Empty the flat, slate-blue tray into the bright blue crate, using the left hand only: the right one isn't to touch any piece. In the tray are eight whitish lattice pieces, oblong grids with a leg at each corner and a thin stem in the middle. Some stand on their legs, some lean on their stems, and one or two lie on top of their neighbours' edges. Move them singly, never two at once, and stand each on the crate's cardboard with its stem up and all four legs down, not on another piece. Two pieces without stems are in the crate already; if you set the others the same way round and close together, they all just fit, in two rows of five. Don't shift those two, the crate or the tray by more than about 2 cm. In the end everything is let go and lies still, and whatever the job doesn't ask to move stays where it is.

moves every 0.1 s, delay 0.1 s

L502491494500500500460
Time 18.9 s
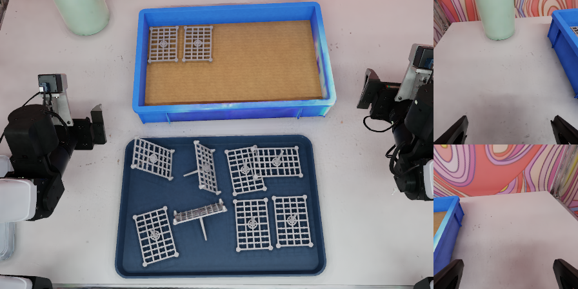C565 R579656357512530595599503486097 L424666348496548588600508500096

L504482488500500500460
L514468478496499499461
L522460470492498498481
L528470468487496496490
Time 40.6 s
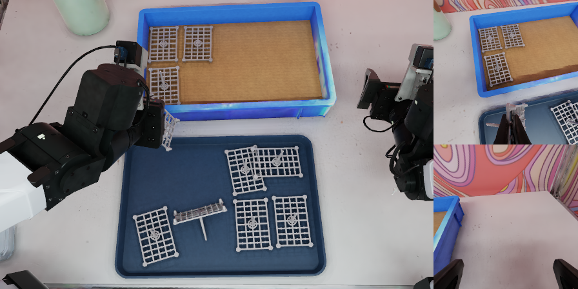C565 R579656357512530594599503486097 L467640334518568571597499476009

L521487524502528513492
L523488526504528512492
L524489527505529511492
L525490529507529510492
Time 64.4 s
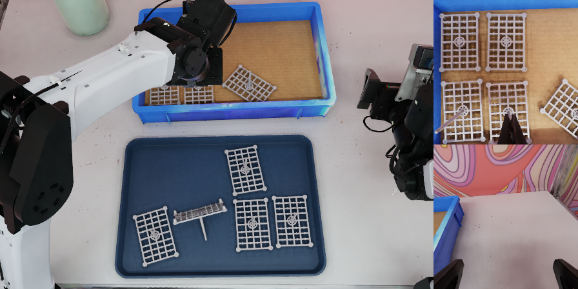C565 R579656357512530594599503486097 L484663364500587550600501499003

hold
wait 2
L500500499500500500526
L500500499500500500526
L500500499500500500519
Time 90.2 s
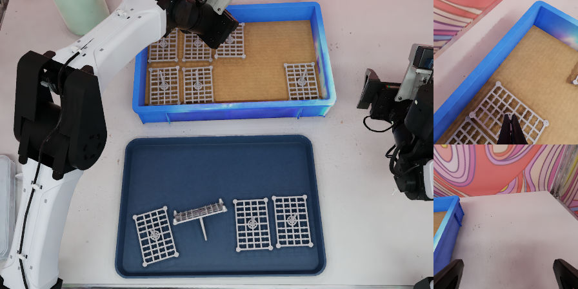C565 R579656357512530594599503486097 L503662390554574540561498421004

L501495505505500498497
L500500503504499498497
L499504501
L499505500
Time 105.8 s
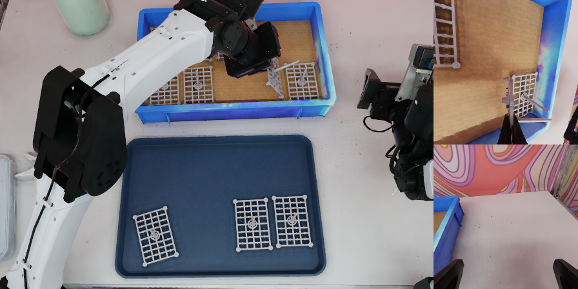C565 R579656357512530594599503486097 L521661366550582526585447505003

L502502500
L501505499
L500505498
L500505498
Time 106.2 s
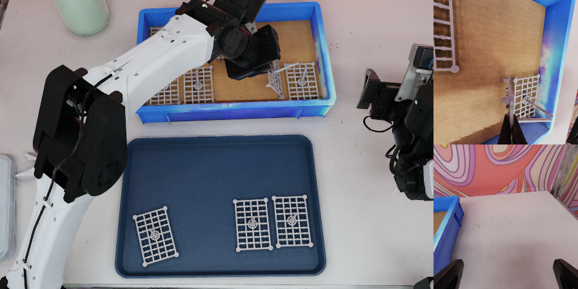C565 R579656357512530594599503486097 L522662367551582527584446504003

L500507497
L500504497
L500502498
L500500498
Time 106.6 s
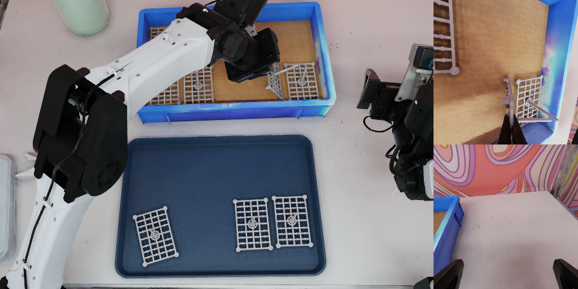C565 R579656357512530594599503486097 L522664367551581528584446504003

L500501497
L499501496
L499501496
L499500496
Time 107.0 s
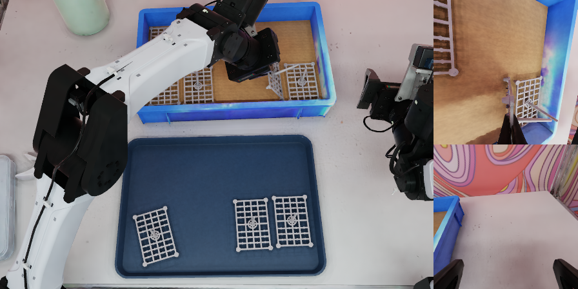C565 R579656357512530594599503486097 L522664367552581528584445504003

L499499497
L498499496
L498499497
L498499497
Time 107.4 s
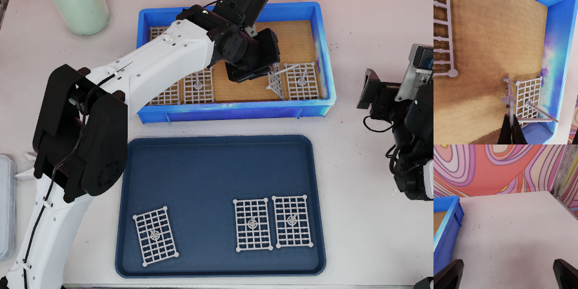C565 R579656357512530594599503486097 L522665367552581528583445503003

L498499496
L498499497
L499499496
L500499496
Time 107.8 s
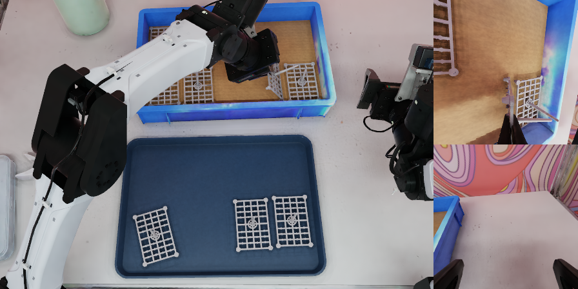C565 R579656357512530594599503486097 L522665367552581528584445503003

L501499496
L501499497
L501499498499500500514
L501499499499500500509
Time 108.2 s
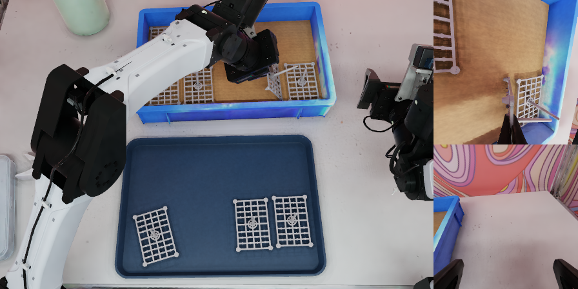C565 R579656357512530594599503486097 L522665366551581528584446503004

L501498499500500500506
L503496503
L504494505502500498500
L504494505502500498500
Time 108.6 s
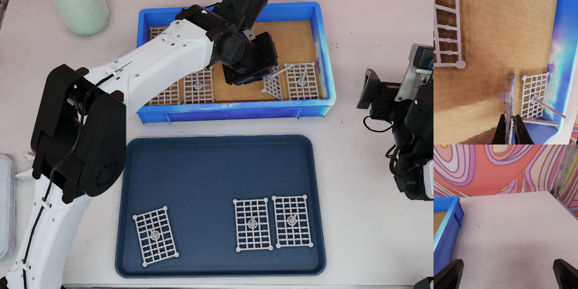C565 R579656357512530594599503486097 L521666365550583526585447505012

L504494505502500498500
L501496504502500498511
L497497504502500498511
L492500503502500498512
L487503500501500499506
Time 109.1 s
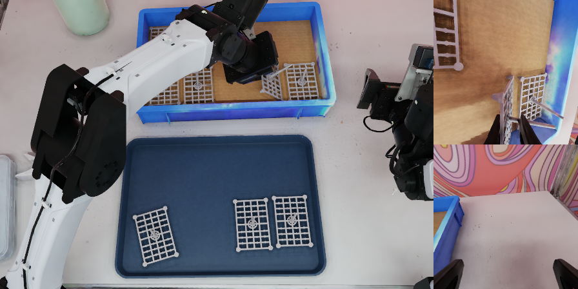C565 R579656357512530594599503486097 L521666366551582526585447504024

L483502500
L482498501
L483495501503501498500
L483494501503502498500
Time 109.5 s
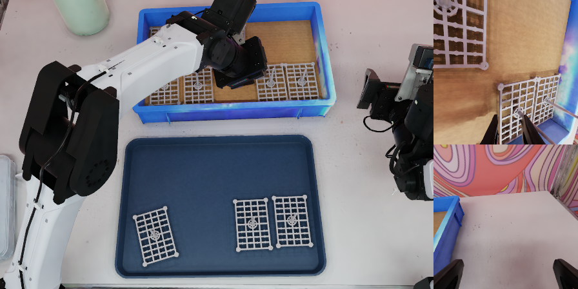C565 R579656357512530594599503486097 L515669365549583526585448506028

L486485498502502498500
L488476495502502498500
L484465482503504501500
L478459469503506505500
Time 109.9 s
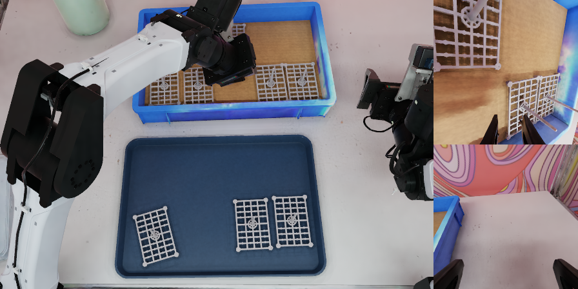C565 R579656357512530594599503486097 L511665365550582528584447504028

L474467460503508508500
L473478458503508509500
L473492458502508511500
L473504457502508513500
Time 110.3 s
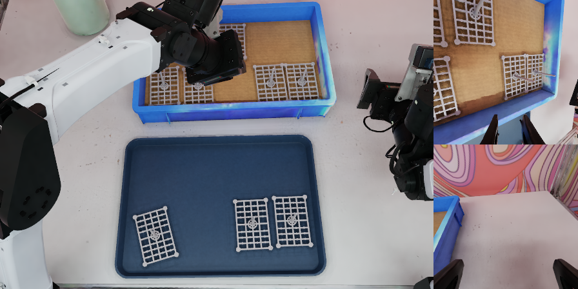C565 R579656357512530594599503486097 L505652357550581529585448497028

L475507457503509513500
L475506456504509513500
L476505458506509512500
L476506459507509512500
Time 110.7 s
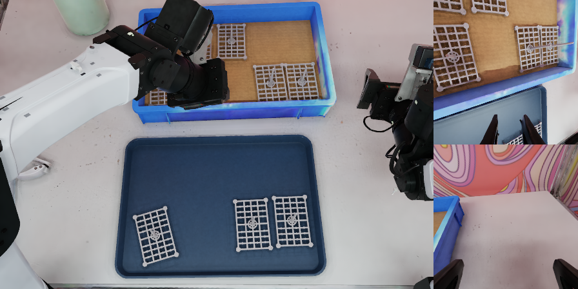C565 R579656357512530594599503486097 L496652342543586527590459487028

L476509460507510512500
L477510462508510512500
L478510464509509511500
L478510464509509511500
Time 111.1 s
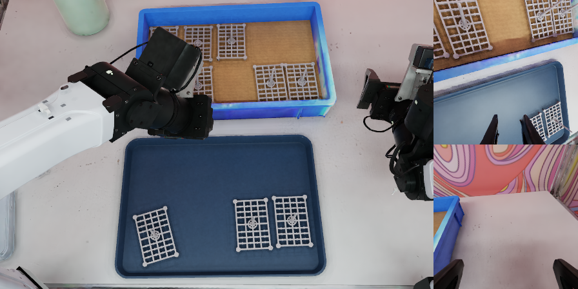C565 R579656357512530594599503486097 L489653329538588528592467477028

L478509465509509511500
L478510465509508511500
L478511465509508510500
L477512464509508510500
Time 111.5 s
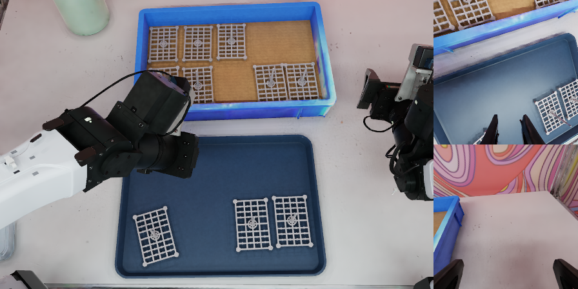C565 R579656357512530594599503486097 L482655314533589532591479464028

L476511465509507510500
L476511466508506510500
L476512465508505510500
L475514466506504510500
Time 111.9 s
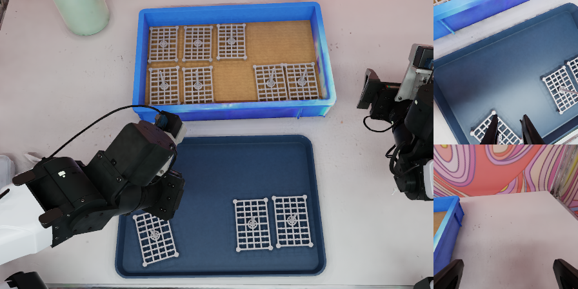C565 R579656357512530594599503486097 L476657302532587538588488454028

L475515470504503510500
L479512482502500508500
L481512485501498507500
L482512486501497506500
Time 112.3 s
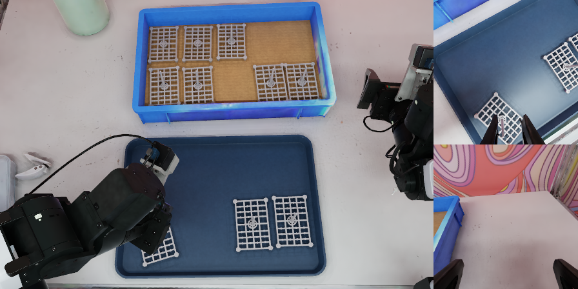C565 R579656357512530594599503486097 L472658293531586541585494447028

L483513484500498506500
L483512487500497506500
L485511490500497506500
L485511491500496505500
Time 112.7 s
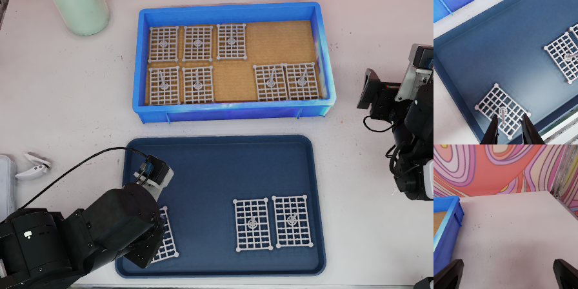C565 R579656357512530594599503486097 L469659289531586541584496446028

L486511491500496505500
L486511491499496505500
L486511492499496505500
L487511495499496505500
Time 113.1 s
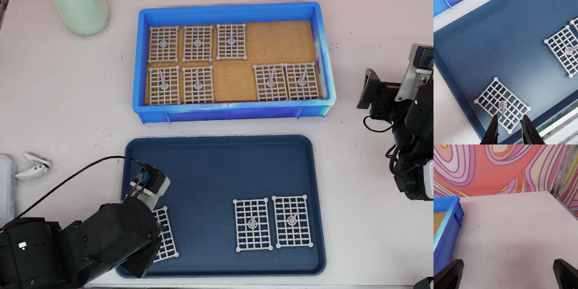C565 R579656357512530594599503486097 L468660286530586542584497446028

L488510497499497504500
L490509499500497504500
L491509499500497504500
L491509499500497505500
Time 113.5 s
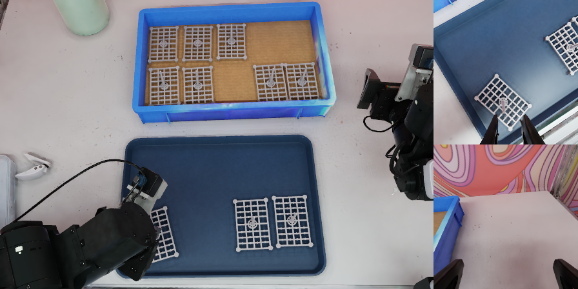C565 R579656357512530594599503486097 L467660285530586542584497447028

L491508499499497505500
L492507500499498504500
L495505500500498503500
L497503500
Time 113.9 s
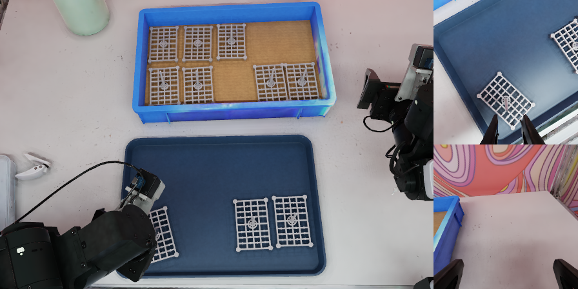C565 R579656357512530594599503486097 L465662285527586542585499448028

L498502500
hold
hold
hold
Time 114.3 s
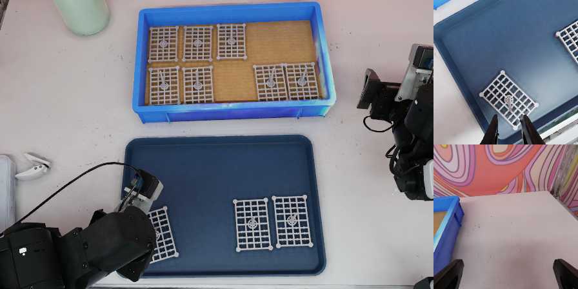C565 R579656357512530594599503486097 L465662285525587543586500449028

hold
hold
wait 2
L502508502499501499500
L504517504499501497500
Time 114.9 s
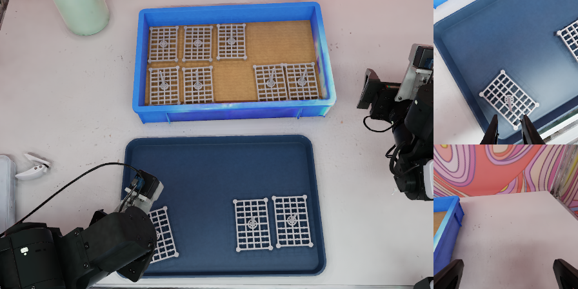C565 R579656357512530594599503486097 L464663285525587543586500449028

L505521505499502497500
L509518506499503495500
L513510506500503494500
L514506505500503494500
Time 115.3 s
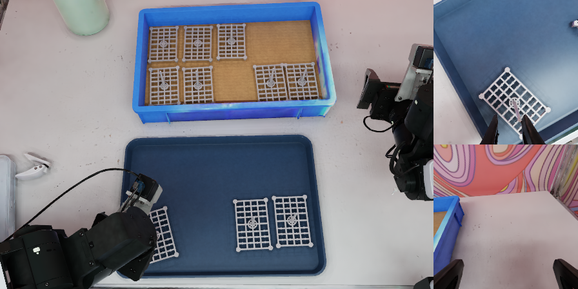C565 R579656357512530594599503486097 L463670286523588542587501450028

L513501504501503495493
L511498503501503495493
L509497502500503496500
L507497501500503497500
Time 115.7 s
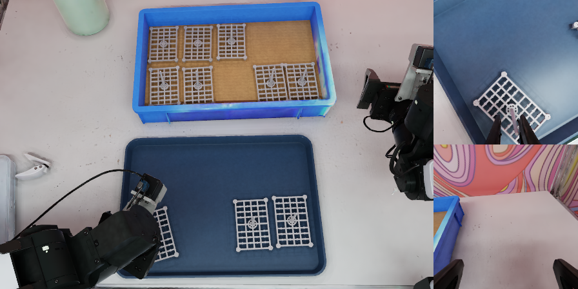C565 R579656357512530594599503486097 L465672287525587542586499450022

L506498501500502498500
L505498501500502498500
L505498501500502498478
L504498500499501498478
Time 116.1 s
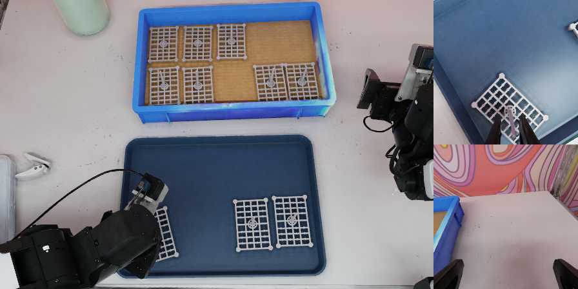C565 R579656357512530594599503486097 L465672287526587542586498449022

L502498500500501499493
hold
hold
hold
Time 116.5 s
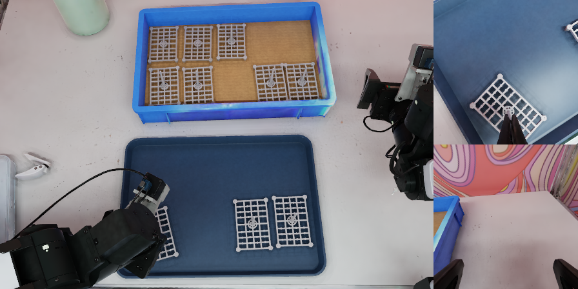C565 R579656357512530594599503486097 L466672287528587541585498448004

L502489502
L503479504
L508465516500501500497
L512456527501502500497
L514463533500504501497
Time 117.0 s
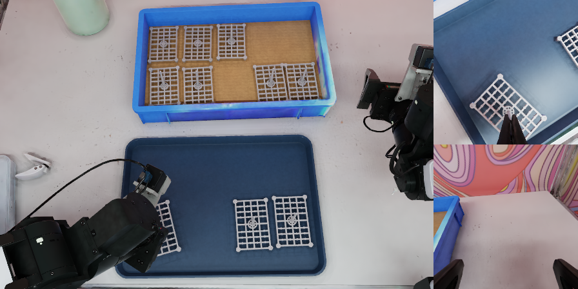C565 R579656357512530594599503486097 L467667288529586541585496448004

L514474532499506503497
L513483529499507504497
L516484531499508503497
L518484534500507502497
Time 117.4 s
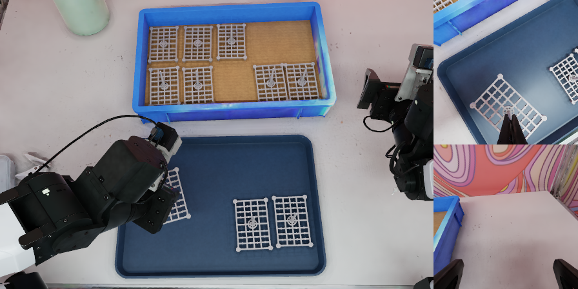C565 R579656357512530594599503486097 L472656300529586541585496448004

L519484536501507501497
L520486536501507501497
L520487537501507501497
L521487538501507500497
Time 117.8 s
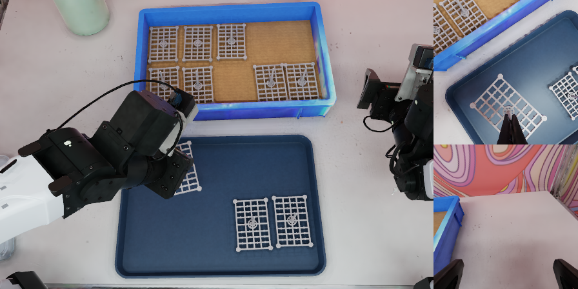C565 R579656357512530594599503486097 L478652313529587540582498443004

L521488539501507500497
L520489539501507500497
L520490538501506501497
L519492537500506501497
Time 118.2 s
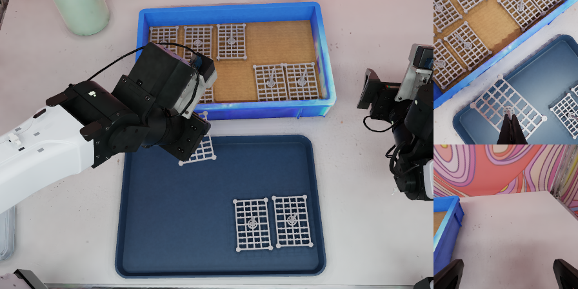C565 R579656357512530594599503486097 L485648327532586539579498439004

L519493536500506501497
L518494536499506502497
L518495536499506502497
L519497536499505502497
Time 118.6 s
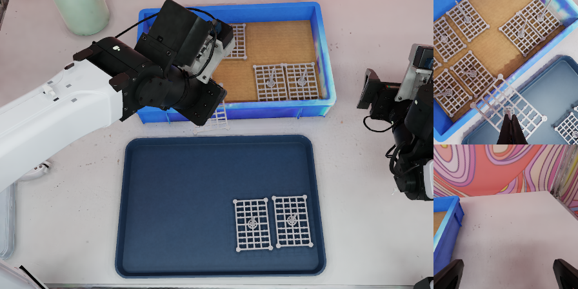C565 R579656357512530594599503486097 L492645340533586539576499436004

L517499534498505502497
L516503533498505502497
L515505530498504502497
L512507526497504502497
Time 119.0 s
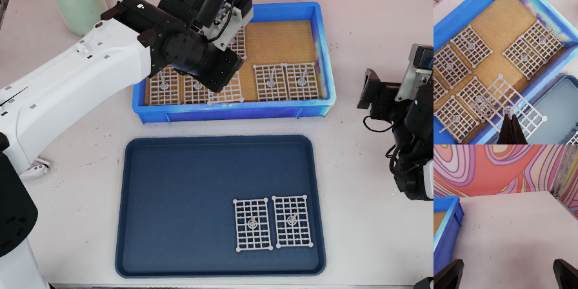C565 R579656357512530594599503486097 L499643353535585539574500433004

L508507515497503502497
L506509511497502501497
L505511508497502501497
L507512510
